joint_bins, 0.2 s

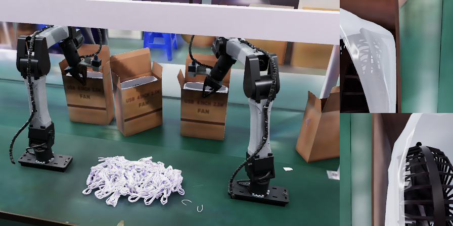R joints 27 104 102 -75 -23 -61, 311 -169 216, 0 43 -90, 100 0 0, 25. L joints 0 100 98 -89 17 90, 309 353 210, -2 -29 -96, -100 0 2, 3. Camera -869 -282 869, 83 18 -54, 21 -98 0

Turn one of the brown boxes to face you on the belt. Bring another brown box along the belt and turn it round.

128 131 146 113 129 128 72 128 129 131 126 128 129 71
